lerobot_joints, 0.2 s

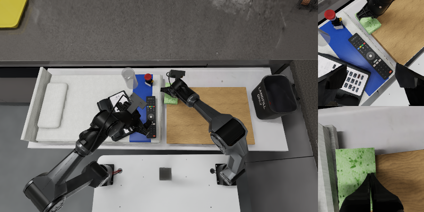R joints 37 112 -87 -18 55 53, 386 -69 86, 32 -4 -95, -12 -99 0, 0. L joints -41 69 -65 -3 60 2, 223 89 234, 39 -35 -86, -67 -74 0, 85. Camera 13 -9 933, 34 3 -94, -1 -100 -4
{"right_j1.pos": 37.1, "right_j2.pos": 111.9, "right_j3.pos": -86.8, "right_j4.pos": -17.7, "right_j5.pos": 55.1, "right_j6.pos": 53.0, "right_grip.pos": 0, "left_j1.pos": -40.5, "left_j2.pos": 68.9, "left_j3.pos": -65.0, "left_j4.pos": -2.6, "left_j5.pos": 59.8, "left_j6.pos": 1.6, "left_grip.pos": 86}

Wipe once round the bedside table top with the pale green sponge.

{"right_j1.pos": 37.3, "right_j2.pos": 111.6, "right_j3.pos": -87.5, "right_j4.pos": -17.3, "right_j5.pos": 56.0, "right_j6.pos": 52.6, "right_grip.pos": 0, "left_j1.pos": -40.5, "left_j2.pos": 68.9, "left_j3.pos": -65.0, "left_j4.pos": -2.6, "left_j5.pos": 59.8, "left_j6.pos": 1.6, "left_grip.pos": 87}
